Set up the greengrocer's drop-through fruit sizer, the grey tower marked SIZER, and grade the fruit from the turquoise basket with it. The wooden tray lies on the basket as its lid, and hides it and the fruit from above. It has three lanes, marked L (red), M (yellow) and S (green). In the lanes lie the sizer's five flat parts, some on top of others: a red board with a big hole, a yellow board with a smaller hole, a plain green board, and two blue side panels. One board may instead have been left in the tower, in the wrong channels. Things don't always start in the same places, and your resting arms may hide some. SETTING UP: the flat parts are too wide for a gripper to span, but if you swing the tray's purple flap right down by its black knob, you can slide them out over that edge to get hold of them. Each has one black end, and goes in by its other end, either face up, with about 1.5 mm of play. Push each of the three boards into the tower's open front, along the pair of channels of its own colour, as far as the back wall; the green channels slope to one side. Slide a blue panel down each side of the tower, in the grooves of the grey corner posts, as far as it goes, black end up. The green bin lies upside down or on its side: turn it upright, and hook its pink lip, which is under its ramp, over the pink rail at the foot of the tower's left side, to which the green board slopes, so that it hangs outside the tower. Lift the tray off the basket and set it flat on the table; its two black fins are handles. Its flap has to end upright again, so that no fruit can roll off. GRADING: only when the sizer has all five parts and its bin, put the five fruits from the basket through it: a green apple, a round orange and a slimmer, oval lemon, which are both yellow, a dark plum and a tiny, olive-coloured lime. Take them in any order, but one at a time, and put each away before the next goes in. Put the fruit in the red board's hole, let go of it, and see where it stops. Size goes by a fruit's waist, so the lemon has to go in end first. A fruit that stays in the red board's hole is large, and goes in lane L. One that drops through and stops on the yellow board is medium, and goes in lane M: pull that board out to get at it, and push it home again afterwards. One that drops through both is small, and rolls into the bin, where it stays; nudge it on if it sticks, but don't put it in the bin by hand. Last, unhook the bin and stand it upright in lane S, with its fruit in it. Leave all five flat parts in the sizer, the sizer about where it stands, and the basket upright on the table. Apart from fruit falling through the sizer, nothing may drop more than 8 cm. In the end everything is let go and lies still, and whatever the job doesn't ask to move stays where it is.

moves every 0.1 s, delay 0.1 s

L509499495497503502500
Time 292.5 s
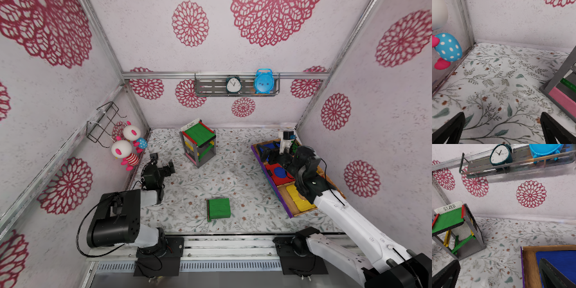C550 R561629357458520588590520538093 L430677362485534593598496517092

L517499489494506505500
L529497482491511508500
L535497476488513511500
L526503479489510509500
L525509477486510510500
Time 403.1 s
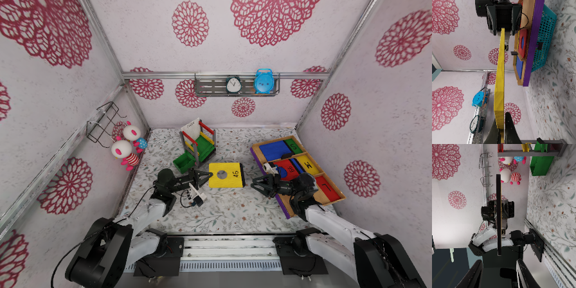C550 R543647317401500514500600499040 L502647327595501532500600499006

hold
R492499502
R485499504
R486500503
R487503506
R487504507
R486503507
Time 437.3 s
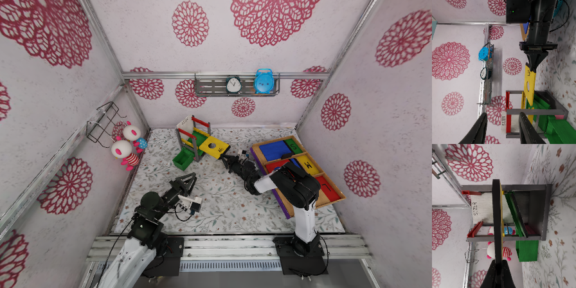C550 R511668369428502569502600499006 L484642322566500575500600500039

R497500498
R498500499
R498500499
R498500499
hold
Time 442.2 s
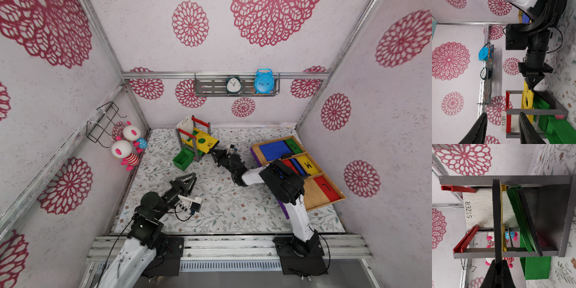C550 R495668378426501568501600499006 L484642322566500575500600500039

R489501508
R489501508
R489501508
R488501508
R500500500500500500495
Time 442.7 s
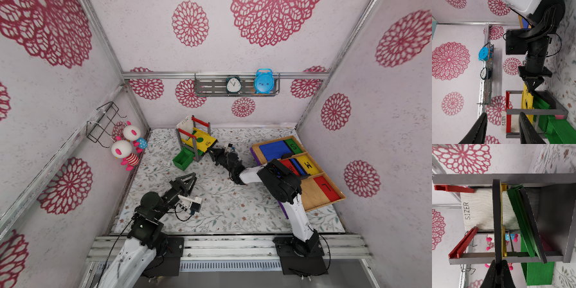C550 R492668380427501568501600499006 L484642322566500575500600500039

R500500500
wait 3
R499502501
R497505502
R496507503500499501496
R496507504
R493506505
R491505506
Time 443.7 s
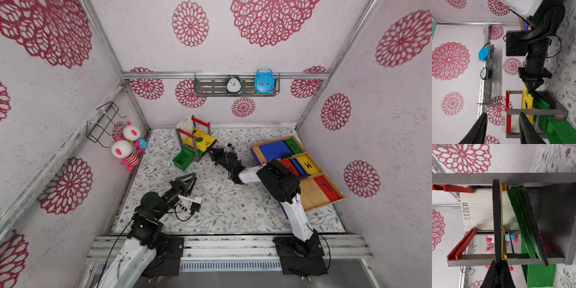C550 R491668381427501568501600499006 L484642322566500575500600500039

R490505507
R489504508
R489504508
R491504506
R491504506
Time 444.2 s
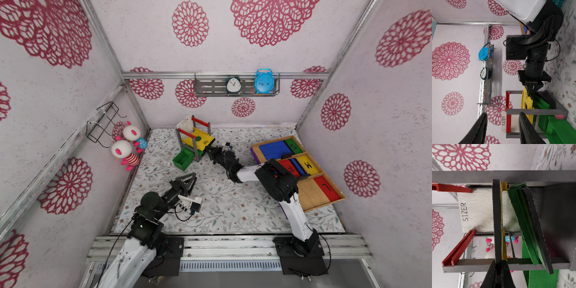C550 R489668383426501568501600499006 L484642322566500575500600500039

R490503506
R488502508
R488502508501500501496
R488501508
R490501506
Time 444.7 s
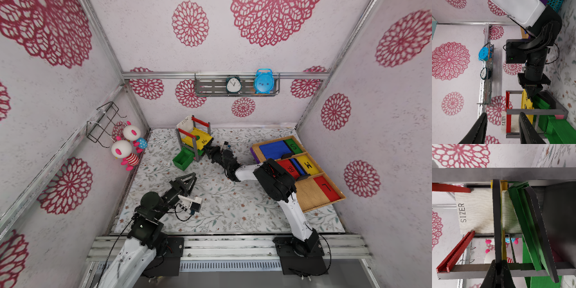C550 R486668384426501567501600499006 L484642322566500575500600500039

R493501505
R495501504
R495501504
R495501503
R496501503
R497501502
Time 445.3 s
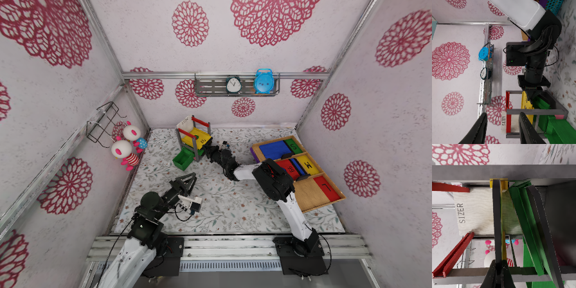C550 R485668385426501568501600499006 L484642322566500575500600500039

hold
hold
hold
hold
hold
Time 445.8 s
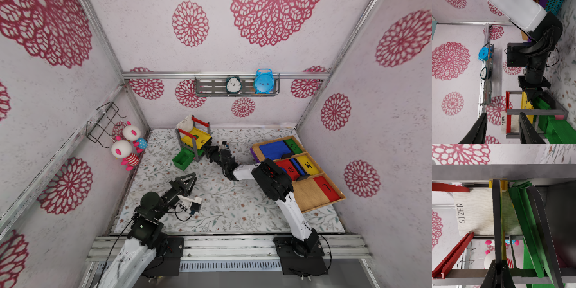C550 R484669385426500568500600500006 L484642322566500575500600500039

hold
R500500501500500501540
R500500501500500501540
R500502500500500500536
R502510499498500498510
R502513499497500497505
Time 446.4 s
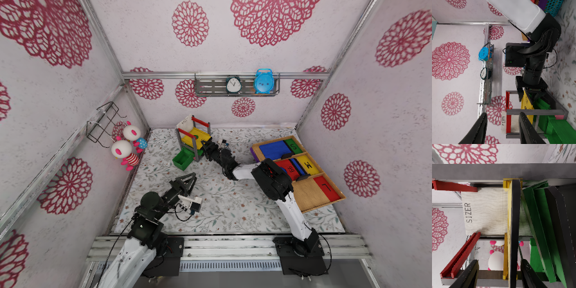C550 R483665386426496567497600503052 L484642322566500575500600500039

R502513499497500497500
R502513499497500497500
R502513499497500498500
R502512499497500498500
R501508499
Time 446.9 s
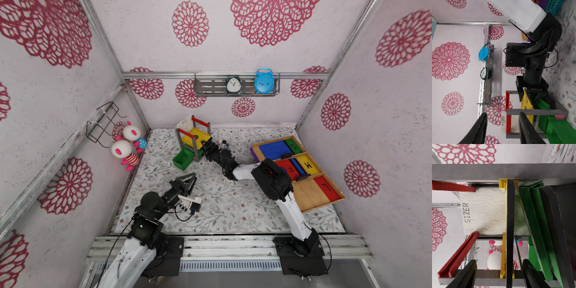C550 R484666386426497567498600502054 L484642322566500575500600500039

R501491498500500500500 L502500506499498496515
R502474498502500502500 L505501512497495491515
R510472493503500502500 L508502520495491486508
R517470488504500503500 L508504525493487481500
R523466483505500504500 L505500529493483478500
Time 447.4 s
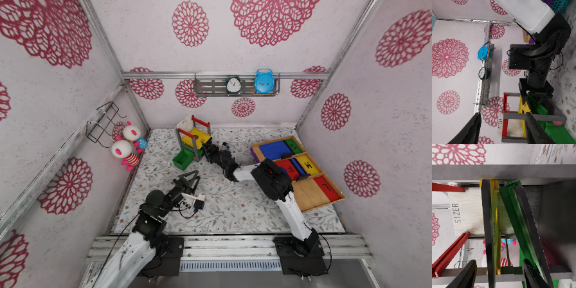C550 R485672384426504568502600497054 L487643325564500577506600496053

R524458482507499506500 L502494530494480475500
R530452480508498505500 L499488529497480474500
R534449478508497502500 L497484528498480474500
R530450482508497502500 L494478522501483477500
R527448480507495497500 L497474521502484476500
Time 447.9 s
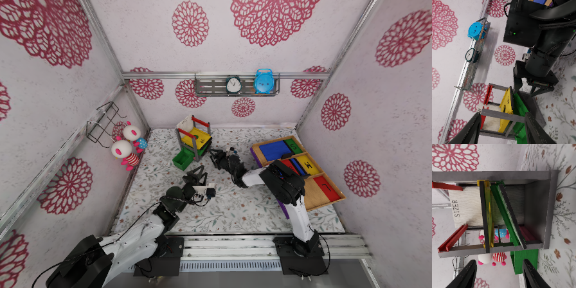C550 R495673376426509567507600493054 L492651335551502586524596484053

R526454476505492492500 L499476522501484476500
R523462476503492490500 L501483520499487479500
R526466476502492487500 L500486520498487480500
R528474474500491484500 L500488520497486479500
R526483475498492484500 L502491518497488481500
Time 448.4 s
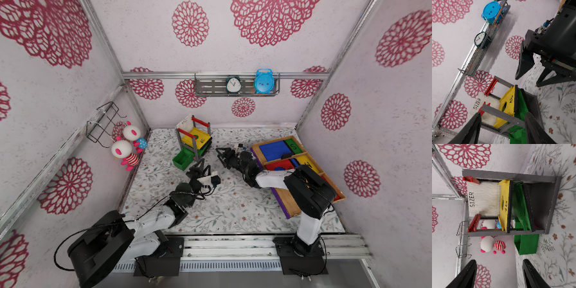C550 R507660367423516562518598496054 L494647343534495594548587487053

R531485476498492483500 L502495519496488481500
R534488476497491482500 L502496519496487481500
R534492478497492483500 L502497518496488483500
R538492480497492484500 L503498518496488483500
R539494480496491483500 L502500518495488483500
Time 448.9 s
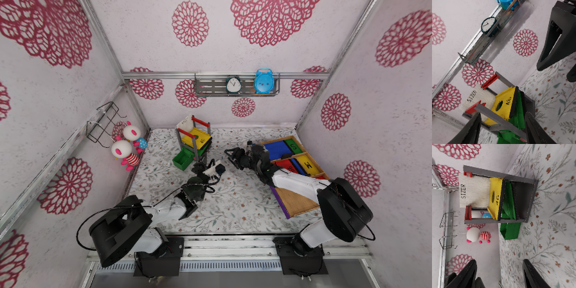C550 R518656361424533556536593495054 L497646350521495598564576490053

R539493482497491484500 L503503518494489484500
R541487485498490485460 L504505517493489485500
R541483487499489486460 L504508517492489486500
R543482488499489485466 L505511518492489486500
R529483488501491490486 L503512512493492491500
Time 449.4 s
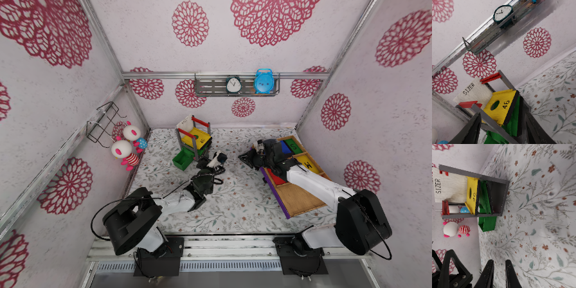C550 R537659358431555547558581491009 L500643358506496600581559498053

R528485486500490490500 L502514512493492491500
R532486486500490489500 L503513513493492490500
R542483490500490488500 L507511517492491488500
R532483492501492491500 L505511512493493492500
R531488489500491491500 L504512511493492492500
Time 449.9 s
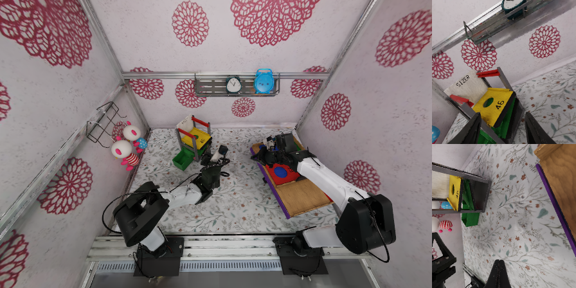C550 R552657357438567541570571492000 L502643364496502600589545503053

R532492487498490489500 L504515512492491491500
R539492489497490488500 L506515516491490490500
R531491492498493491500 L504514511493492493500
R531494490498492490500 L502516511492492493500
R534495488497492488500 L502518512491491492500
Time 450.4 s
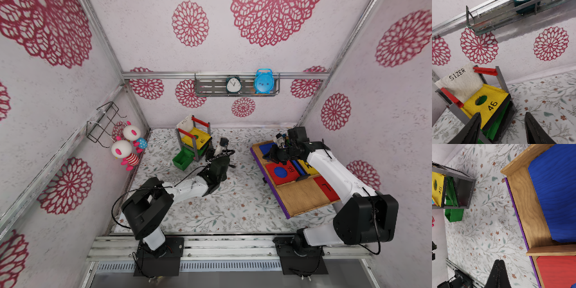C550 R566657356445576535580560496000 L504643369488508599594532509053

R543494491497492486500 L505516515491490490500
R535493493499494489500 L503515511493492493500
R535494490498493489500 L501517510492492493500
R536495489497492487500 L501519511491491493500
R543493491497492486500 L503517515491490491500
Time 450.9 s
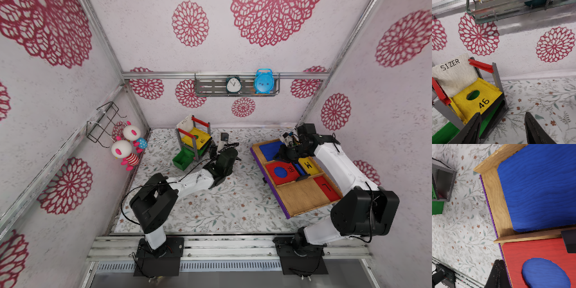C550 R579657355454584528588548500000 L508644373482516597597519515053

R535493492498494489500 L500516511492492494500
R534494489497494488500 L495519512491491494500
R536494489496493487500 L493520514491490494500
R544493491496493486500 L494519519491489492500
R536493491497495489500 L493519514492491495500
